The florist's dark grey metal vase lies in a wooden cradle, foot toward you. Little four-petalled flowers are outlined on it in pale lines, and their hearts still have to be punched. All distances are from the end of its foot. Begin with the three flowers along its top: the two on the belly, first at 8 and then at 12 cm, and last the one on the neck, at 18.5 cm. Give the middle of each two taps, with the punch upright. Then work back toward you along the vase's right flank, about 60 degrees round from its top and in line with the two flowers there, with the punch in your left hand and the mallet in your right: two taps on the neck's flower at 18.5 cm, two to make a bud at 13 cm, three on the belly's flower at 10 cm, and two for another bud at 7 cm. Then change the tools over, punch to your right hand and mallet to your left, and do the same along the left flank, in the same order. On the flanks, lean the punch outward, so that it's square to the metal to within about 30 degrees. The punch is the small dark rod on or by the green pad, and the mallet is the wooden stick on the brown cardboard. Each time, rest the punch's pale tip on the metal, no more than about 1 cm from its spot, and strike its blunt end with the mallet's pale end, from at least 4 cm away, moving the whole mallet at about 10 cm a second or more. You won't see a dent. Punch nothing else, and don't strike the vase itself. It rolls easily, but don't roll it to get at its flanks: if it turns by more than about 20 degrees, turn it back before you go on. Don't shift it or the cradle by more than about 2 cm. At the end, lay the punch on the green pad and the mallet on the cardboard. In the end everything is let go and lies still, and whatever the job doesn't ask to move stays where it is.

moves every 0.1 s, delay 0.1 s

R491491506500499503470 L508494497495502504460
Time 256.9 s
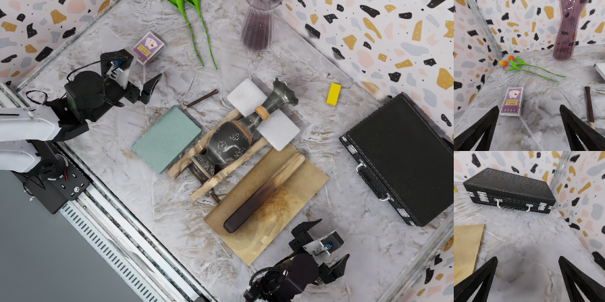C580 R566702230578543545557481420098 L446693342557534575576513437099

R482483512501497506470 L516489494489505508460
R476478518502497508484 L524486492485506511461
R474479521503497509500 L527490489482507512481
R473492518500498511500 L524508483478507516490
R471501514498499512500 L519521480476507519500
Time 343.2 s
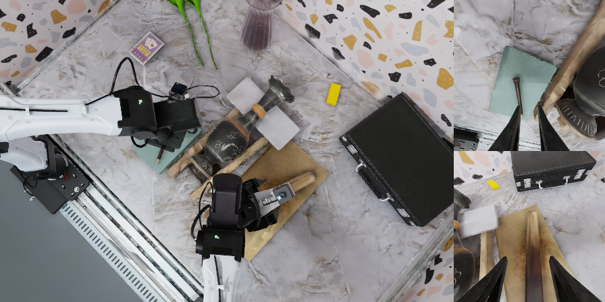C580 R528692256563568538545507411061 L465700292512599509593492464037

R515474457474496510485 L525462479511514495521
R511483456474495512500 L526473481512514496500
R505492460477494512500 L522486487511511498500
R503497461479493513500 L525493488512511498500
R502498461481493514500 L529493487513512496500
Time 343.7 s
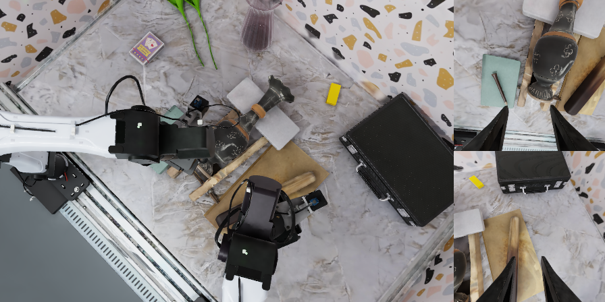C580 R537678245557579522546492411040 L477686282523596515583489446067

R501498464484494513500 L529492487512511495500
R499500465486494513500 L533493486512512493500
R497503465487494515500 L538495486512512491500
R497505467489495514500 L537496487511511491500
R495507467490495515500 L541498485512512490500
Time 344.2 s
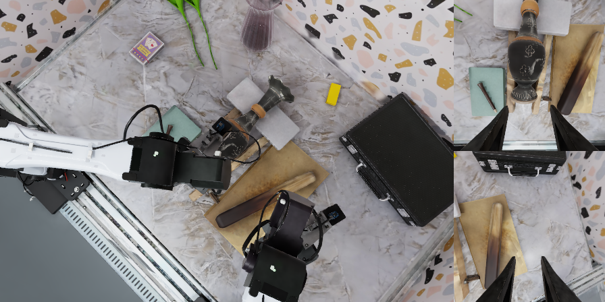C580 R540677233544589510550485415040 L488685274530593521573492432067

R492510467491494516500 L543499484512512489500
R491511468492494516500 L543499485512511488500
R488516467493494517500 L544501484511511488500
R484521466494494518500 L546501483511511487500
R482525465494494518500 L547501483511511486500
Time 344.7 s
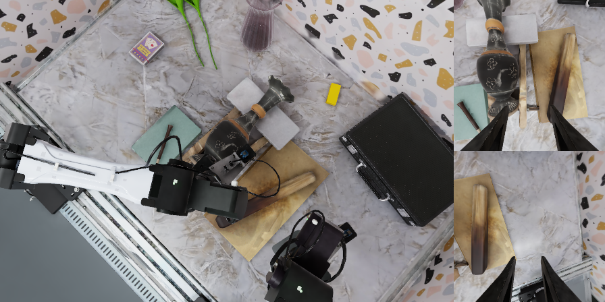C580 R542679222530595504554486417040 L501688266542587525560494420067

R480527467496495518500 L547504481511511486500
R479527470497495518500 L546506482510510486500
R479526474499495517500 L544505483509509487500
R481520482499495514500 L536501488508506488500
R483516487500495512500 L530501492506505489500
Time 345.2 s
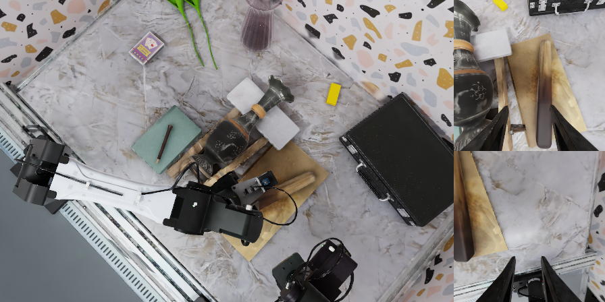C580 R538687210514599501557493418040 L514694258553581526548497412067

R484514490501496510500 L525502494505503490500
R485513490501498509500 L522504495504503491500
R486512491501498508500 L519507495504502492500
R488510493501498507500 L516507495504502493500
R489510494500498506500 L513507496504501494500
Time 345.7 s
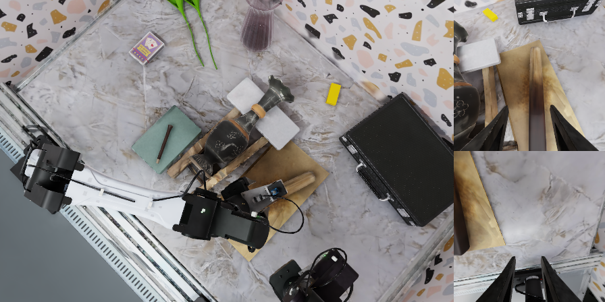C580 R536691207507600501560497420040 L521697256560576526543497410067

R489509494500499506500 L511508498504501495500
R488509494500499506500 L510509498504500496500
R488509493500499507500 L509509499503500496500
R489508494500499506500 L508509499503500496500
R490507495500499506500 L507505499503500496500
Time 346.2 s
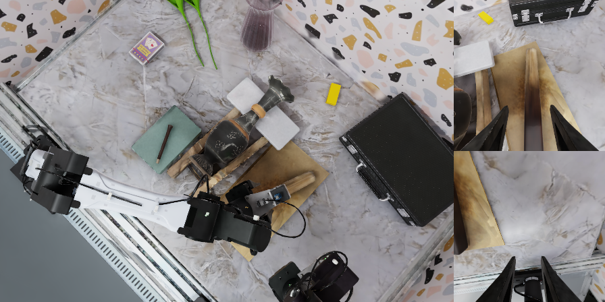C580 R536692206505600502560498420040 L524700255562574526541498409067

R490506496500499505500 L505503500502500496500
R490506496500499505500 L504503500502500497500
R490506496500500505500 L503504501502500497500
R490506496500500505500 L503503501502499497500
R491504497500500504500 L503503501502499498500
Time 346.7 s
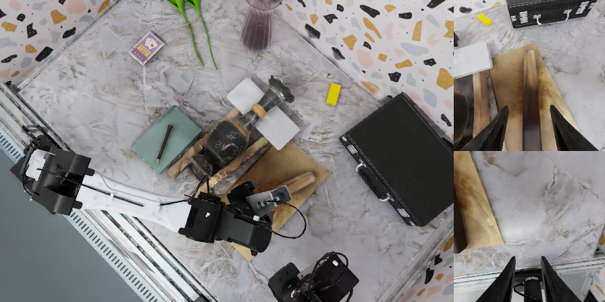C580 R535693205504600502561500421040 L524700254563573526540498408067

R494502498 L502501500
R496501498 L502501500
R497500498
R498500498
R499500498
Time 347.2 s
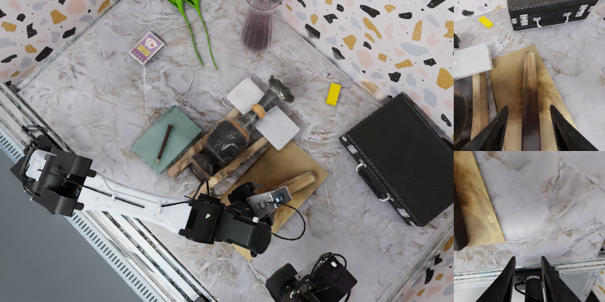C580 R533694205501600503561502421040 L525700254565571527541498409067

hold
hold
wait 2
L499511499
L499519498
L499525497500501500500
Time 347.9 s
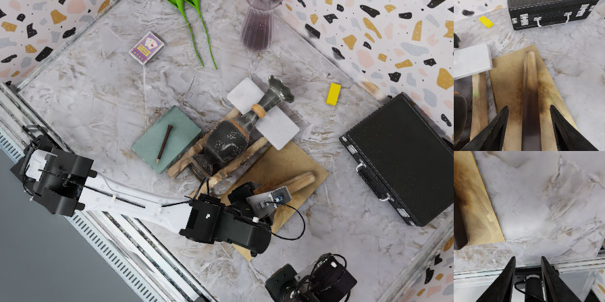C580 R533694205500600503561502421040 L525702254564571528541499409067

L500518497
L502511497
L505505497498500497500
L505505497498500497500
L504508498
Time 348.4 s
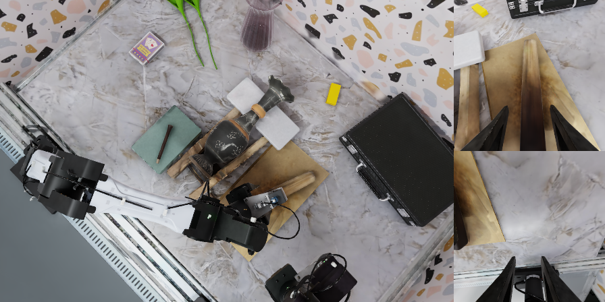C580 R533694205500600503561502421040 L524709254564572528541500409067

L502509498
L502508498
L502507498
L502506498
L502504498
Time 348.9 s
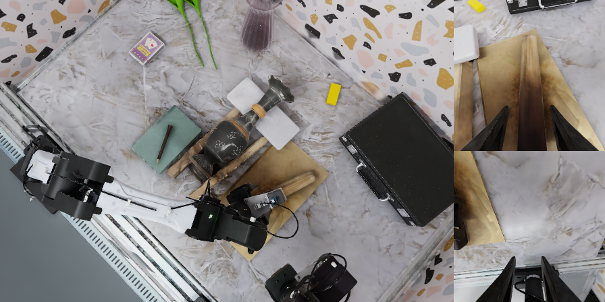C580 R533694205500600503561502421040 L524713254564572528541500409067

L502502498
L502499498
L501499498
L501499498
hold
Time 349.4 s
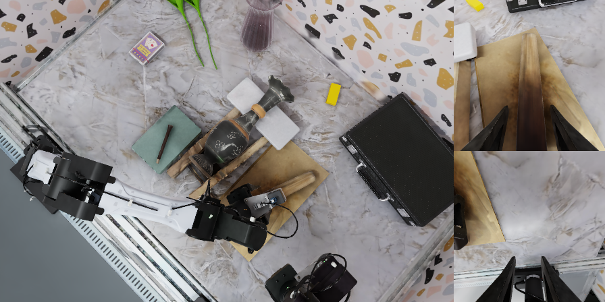C580 R533694205500600503561502421040 L525714254564572528541499409067

L501499499499500499460
L500499499499500499460
L500500499500500500460
L499500500500500500464
L500500500500500500464
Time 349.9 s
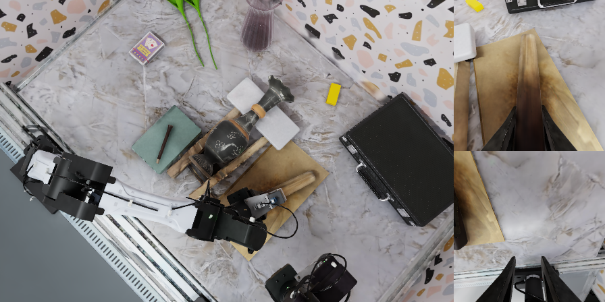C580 R533694205500600503561502421040 L525714254565571527540499409037

L499500500500500500464
R499499503 L498485503
R499498506500499500500 L496471507
R499498509 L494458510
R498496515500497499500 L489447517501501500490
R497494521500497499500 L488436524502501498490
R497493524500497499500 L491428529502500494490
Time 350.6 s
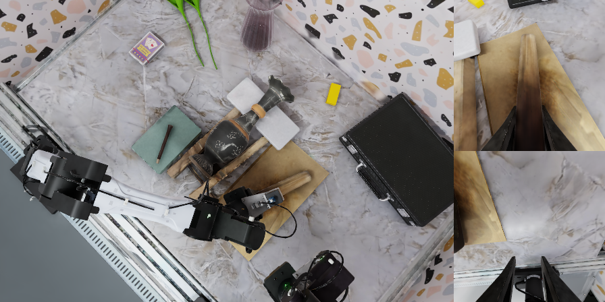C580 R532693207501600503563502422040 L521712255561575527539502408037

R497493526500498499500 L493426534502500491490
R495493527500498499500 L491430535503500491490
R495493529500498498500 L489436535503501492490
R494493530500498498500 L487441535504501492490
R493494531500498498500 L485443536504502492490
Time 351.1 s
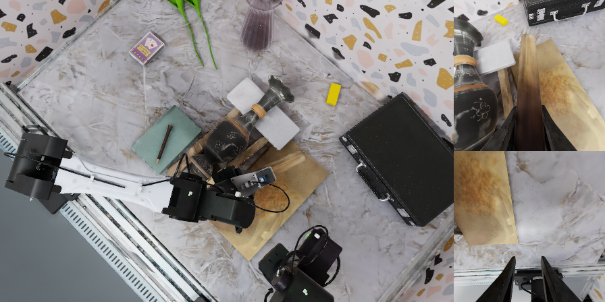C580 R530691217502600505569502427040 L515698267561573530540505408037

R492494531500498498500 L485444536505502491490
R491495533500497498500 L486444537505502490490
R490495534500497498500 L487444537505502489490
R489496534500497497500 L487445536506502488490
R488497534500498497500 L487446536506502487490
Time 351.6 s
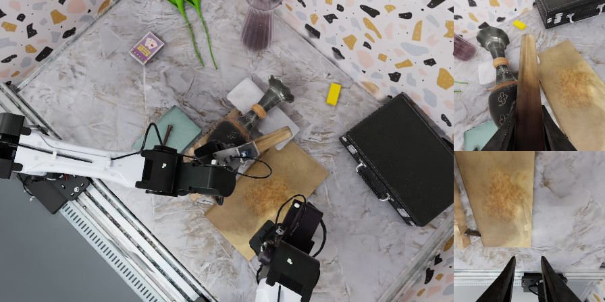C580 R525688230503600506574502433040 L504690281560573534539511408037

R487497535500498497500 L487447536507502487490
R487497535500498497500 L487448536507502487490
R484498536500497498500 L486450536508502486490
R482499535500497498500 L485451536509503486490
R481499535500497498500 L484453536510503487490
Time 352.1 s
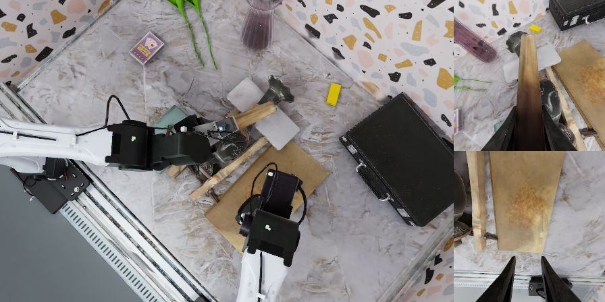C580 R519687244505600508579501439040 L493684295561570538538517409037

R479500535500497497500 L485453536511503487490
R478501536501497497500 L485453536511502486490
R477502535501497497500 L484455536512502486490
R476502535501497498500 L483456535513502487490
R475503535501497498500 L483457535514502487490
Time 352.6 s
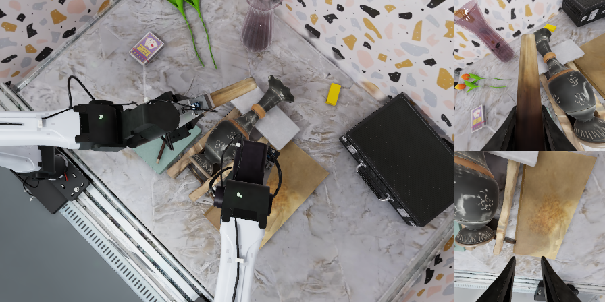C580 R509687257506599511584501446040 L481681309561565544538525411037

R474504535501497498500 L483457535514503487490
R471505533501497497500 L482458535515503487490
R469506533501497497500 L482458535516503488490
R469506532501496497500 L483458534517503488490
R468508531501496498500 L483459533518503488490
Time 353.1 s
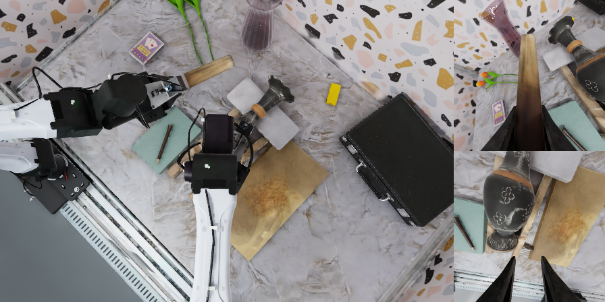C580 R497687271506599514588501453040 L468680322561561551538535414037

R467509529501497498500 L482460533519503488490
R466510528501497498500 L482460532520503489490
R464511527501497498500 L482460532521502489490
R463512526501496498500 L483460532522502490490
R464513525501496498500 L483460532522502490490
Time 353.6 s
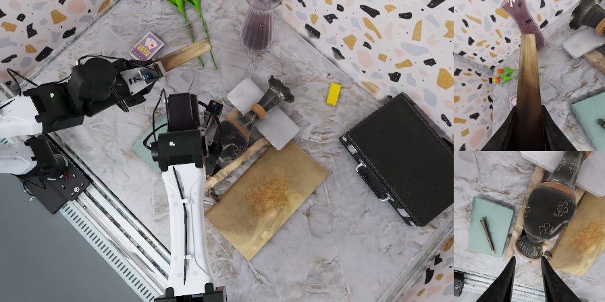C580 R483689282505598518592502460040 L454682333558555560537547420037

R463515523501496498500 L483460532523503491490
R463516521501497498500 L483459531524503491490
R464516519501497498500 L485458529524503491490
R474514514 L494455523522504491490
R479515510500499498500 L499453520522504491490
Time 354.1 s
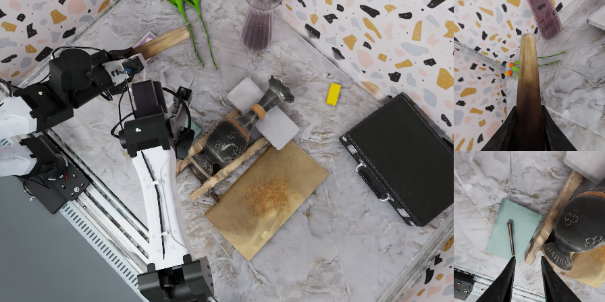C580 R468692291503598521595503468040 L441686343554550567537558427037

R484516508 L501453518521504490490
R484517509500500498500 L499455517520503490490
R484517508 L499457516519502491490
R485516507500499498500 L501457515518502491490
R488514506 L503456514517503491490
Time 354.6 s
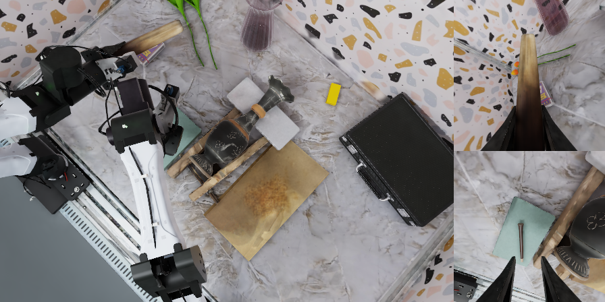C580 R462695293503598520595503470040 L437686347554546571535564432037

R490512506 L503457514517502491490
R490512506501500498500 L503459513516502491490
R490513507 L503461512516502492490
R490513506 L502462512515502492490
R491513506 L504462511514502492490
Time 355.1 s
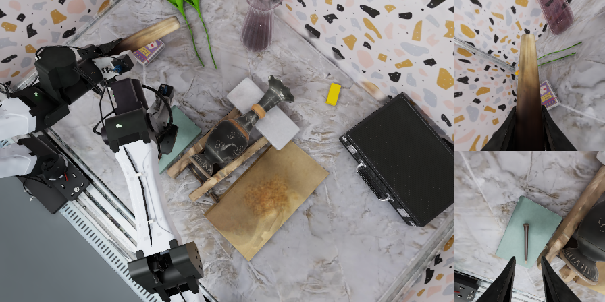C580 R459697294503598521596503472040 L435685349554542573535567435037

R494511505 L506461510513502492490
R496510504 L507461509513502491490
R496509505 L507461509513502491490
R496509505 L507461509513502491490
R496509505 L507462509512502491490
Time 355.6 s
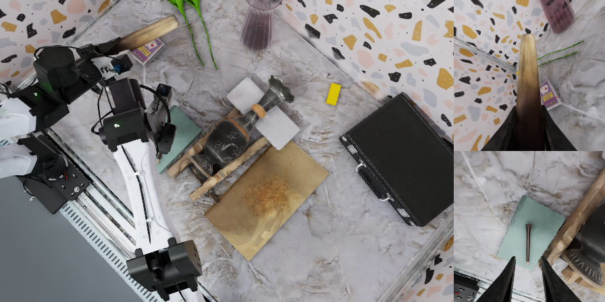C580 R458698294503598521596503472040 L434685350554541573535569436037

R497508503 L506464508511502492490
R498505502 L506468507510501493490
R499501503 L505472505508501494490
R500498503 L504476505507500495490
R500499502 L503483503504500497490
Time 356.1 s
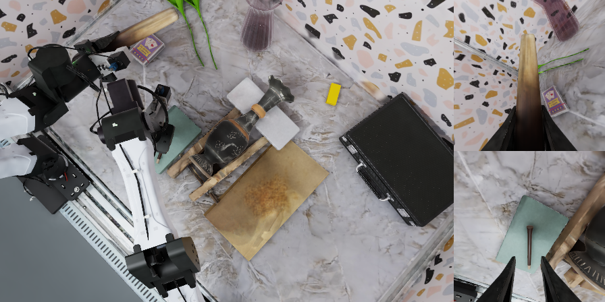C580 R457700295505598521596501471040 L436679351557533575537571440037

L501491502
hold
L500503499
L499504500
L499504500
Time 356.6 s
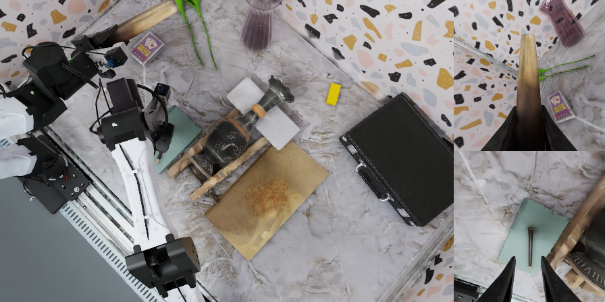C580 R457700295505598522596502471040 L436675352558528576539572443037

L499504500
L500504499
L500504500
L499504500
L499504500
L500503500
L500502500
hold
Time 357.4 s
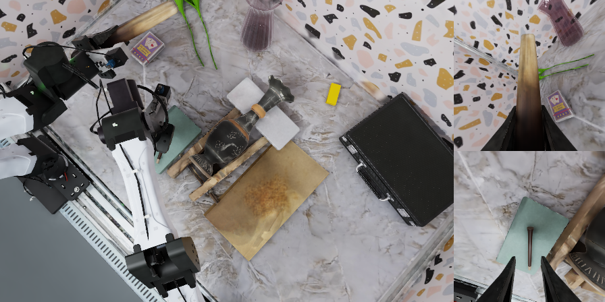C580 R457700295505598521596501471040 L436675352558529576539572442037

hold
R500509500
R501518500501500501500
R501521501
R500506505504501502500
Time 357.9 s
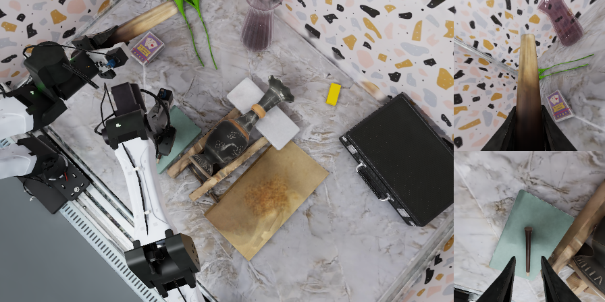C580 R458708293506598517596499471040 L436675352558529576539572442037

R496493512508500503500
R496491511507500503500
R497493507506500502500
R498492506505500502500
R498494506505500502500
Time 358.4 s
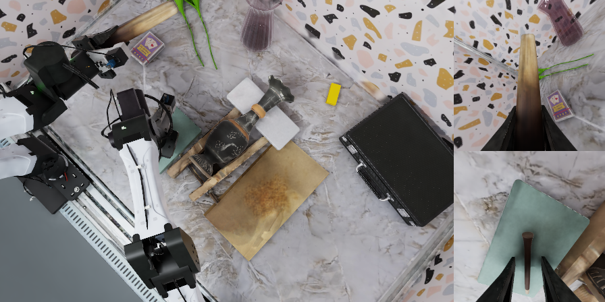C580 R458713293506598518596499471040 L436676352558530576539572442037

R498496506504501502500
R498499506504501502500
R498500506504500502500
R498500506504501502500
R498500506503501502500
